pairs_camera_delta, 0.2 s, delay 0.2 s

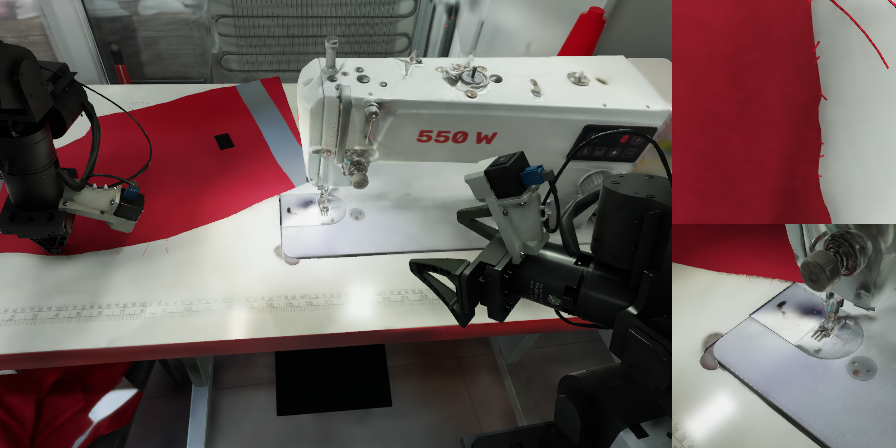R 116 19 504, -72 -25 65, 66 -54 52, 92. L -368 26 621, -20 69 70, 19 73 -66, 9. Camera 530, 6 -64 -76

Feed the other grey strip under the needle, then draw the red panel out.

R: position x=+0 y=+0 z=+0 rotation rx=-0.1 ry=+0.0 rz=+0.1 | L: position x=+35 y=+28 z=-32 rotation rx=+3.0 ry=-14.9 rz=-16.5 grip=-9
